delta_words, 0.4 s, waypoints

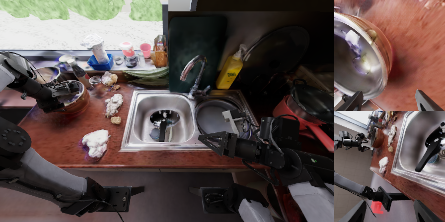R 130 361 126, -85 35 40, 47 85 23, 70. L -508 410 318, -19 95 27, 53 33 -78, 75. Camera 760, 0 83 55, 100 0 0

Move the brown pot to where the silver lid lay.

R open 1 L left 15 down 81 away 18 tipaway 0 open 1
